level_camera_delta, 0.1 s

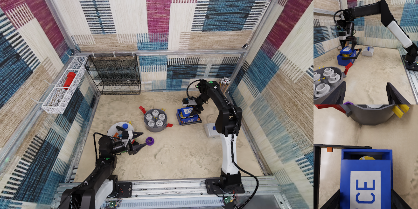R 221 778 571, -49 87 -7, -17 -2 98, 68. L -86 687 317, 94 0 33, 33 0 -94, 63. Camera 882, -1 78 63, 100 1 0

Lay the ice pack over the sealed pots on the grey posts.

R495493501502500502486 L500500500500500500501
